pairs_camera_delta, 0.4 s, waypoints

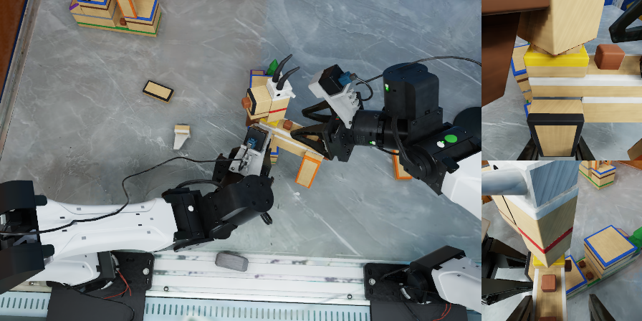R 109 -64 676, -81 -13 57, 45 -76 46, 48. L 34 -17 728, 39 -61 69, 90 42 -14, 32. Camera 792, 1 -32 -95

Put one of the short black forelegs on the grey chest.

R: position x=+37 y=+13 z=-28 rotation rx=-0.6 ry=-0.7 rz=-1.2 grip=+1 | L: position x=+2 y=-3 z=-3 rotation rx=+0.2 ry=+0.7 rz=-0.2 grip=-32
